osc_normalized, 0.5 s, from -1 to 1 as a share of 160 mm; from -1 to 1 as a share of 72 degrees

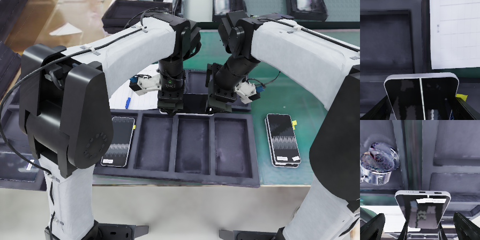R 376 -60 106, 3 35 -94, -100 2 -3, 92. L 373 46 85, -1 2 -100, 100 -3 -1, 76. Camera 54 2 572, 47 4 -88, 5 -100 -2

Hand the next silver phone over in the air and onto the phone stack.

[-0.006, 0.004, -0.007, 0.000, -0.002, -0.004, -1.00, 0.000, 0.000, 0.000, 0.000, 0.000, 0.000, -0.20]
